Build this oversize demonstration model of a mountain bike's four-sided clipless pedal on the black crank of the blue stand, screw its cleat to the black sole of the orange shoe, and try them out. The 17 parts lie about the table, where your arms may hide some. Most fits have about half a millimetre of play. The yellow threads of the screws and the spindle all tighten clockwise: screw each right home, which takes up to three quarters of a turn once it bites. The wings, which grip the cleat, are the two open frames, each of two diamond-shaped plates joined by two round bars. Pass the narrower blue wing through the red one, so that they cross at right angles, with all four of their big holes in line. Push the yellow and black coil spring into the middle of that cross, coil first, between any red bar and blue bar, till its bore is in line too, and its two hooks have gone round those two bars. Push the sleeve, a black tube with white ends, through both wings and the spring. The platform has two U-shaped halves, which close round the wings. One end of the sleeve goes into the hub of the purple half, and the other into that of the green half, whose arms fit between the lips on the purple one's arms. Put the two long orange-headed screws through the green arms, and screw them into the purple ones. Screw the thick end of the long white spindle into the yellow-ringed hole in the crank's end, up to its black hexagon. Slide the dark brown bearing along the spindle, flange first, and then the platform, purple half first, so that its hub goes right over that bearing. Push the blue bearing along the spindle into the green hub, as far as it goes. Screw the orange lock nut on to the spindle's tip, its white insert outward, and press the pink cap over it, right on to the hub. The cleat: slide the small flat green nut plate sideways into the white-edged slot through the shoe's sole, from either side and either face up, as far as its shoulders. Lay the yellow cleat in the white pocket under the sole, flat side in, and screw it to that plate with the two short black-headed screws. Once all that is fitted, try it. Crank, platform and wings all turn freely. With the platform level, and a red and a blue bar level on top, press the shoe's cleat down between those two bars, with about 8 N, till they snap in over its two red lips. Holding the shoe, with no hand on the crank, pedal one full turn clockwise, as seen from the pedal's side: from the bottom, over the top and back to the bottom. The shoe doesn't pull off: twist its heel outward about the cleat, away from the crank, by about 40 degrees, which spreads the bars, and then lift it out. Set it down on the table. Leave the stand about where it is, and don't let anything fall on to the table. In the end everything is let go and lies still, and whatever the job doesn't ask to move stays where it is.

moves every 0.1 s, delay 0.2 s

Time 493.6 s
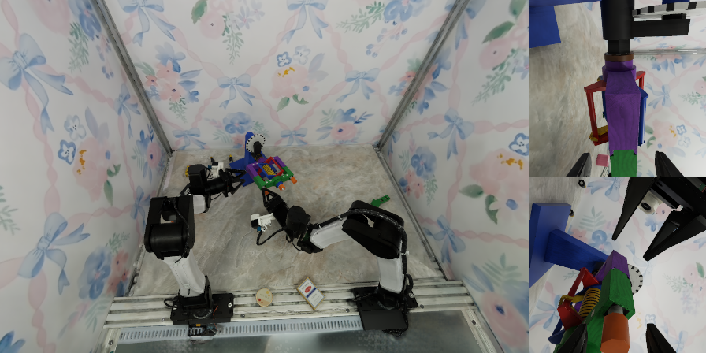C552 R502672370449500586465409478043 L481671387585515551513401507047

R500500500500500500495
R500500500500500500495
R500500500500500500495
R500500500500500500495
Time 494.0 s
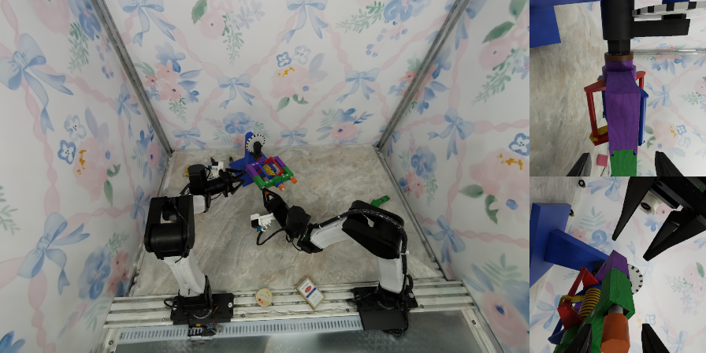C552 R502672370449500586465409478036 L481671387585515551513401507047

R500500500500500500495
R500500500500500500495
R500500500500500500495
R500500500500500500495
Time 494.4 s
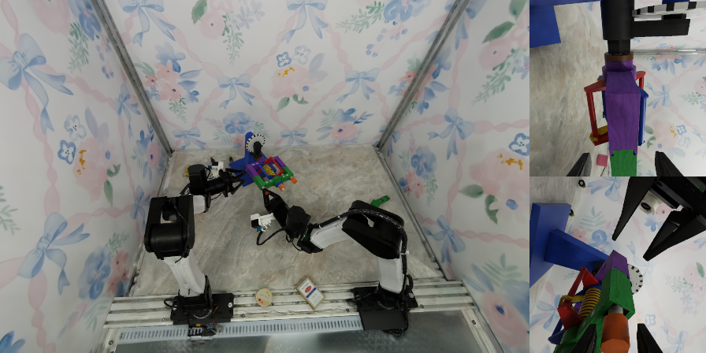C552 R502672370449500586465409478029 L481671387585515551513401507047

R500500500500500500495
R500500500500500500495
R500500500500500500495
R500500500500500500495
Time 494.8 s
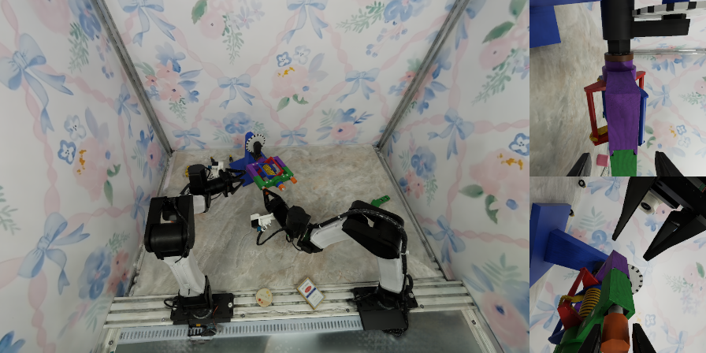C552 R502672370449500586465409478022 L481671387585515551513401507047

R500500500500500500495
R500500500500500500495
R500500500500500500495
R500500500500500500508
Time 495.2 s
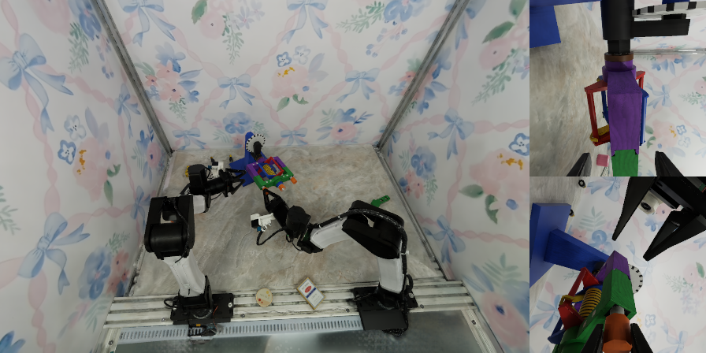C552 R502672370449500586465409478020 L481671387585515551513401507047

hold
hold
hold
L506501503
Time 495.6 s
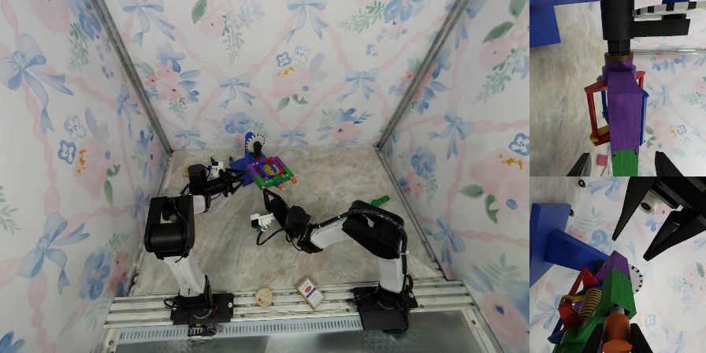C552 R502672370449500586465409478020 L481671387585515551513401507047

L512501507499500501500
L517502509
L519504510498501501500
L515509507496501501500
L512514506494500500500
L510517506494499500500
